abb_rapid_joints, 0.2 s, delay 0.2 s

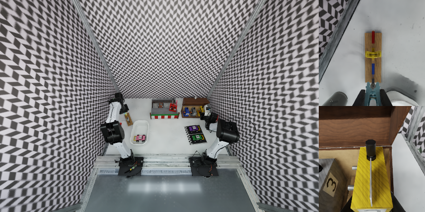R joints -19 106 39 45 -17 -6, 453 -407 83, 93 -1 -36, -1 -100 0, 34. L joints 13 104 97 -63 -5 -14, 401 417 179, 30 16 -94, 47 -88 0, 18. Camera -112 59 896, 63 1 -77, 0 -100 -1
T_ROB_R: MoveAbsJ [-19.4,105.9,39.1,45.4,-17.3,-6.4], vmax, fine, tool0;
T_ROB_R: g_MoveTo 33.9;
T_ROB_L: MoveAbsJ [13.2,103.7,97.2,-63.4,-5.4,-14.3], vmax, fine, tool0;
T_ROB_L: g_MoveTo 18.2;

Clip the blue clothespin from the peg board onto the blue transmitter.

T_ROB_R: MoveAbsJ [-19.1,109.8,38.1,51.0,-17.1,-6.1], vmax, fine, tool0;
T_ROB_R: g_MoveTo 0.0;
T_ROB_L: g_MoveTo 12.7;
